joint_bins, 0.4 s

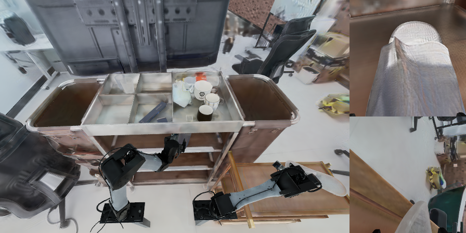R joints -79 156 95 22 -43 -105, 232 -784 40, 78 -43 -45, 27 -42 86, 50. L joints -47 107 42 41 -26 -11, 371 -58 203, 88 -30 -36, -33 -95 0, 85. Camera -107 -41 958, 66 0 -75, -2 -100 -2

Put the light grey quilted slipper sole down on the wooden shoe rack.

127 113 146 46 154 117 168 134 150 143 146 132 135 173
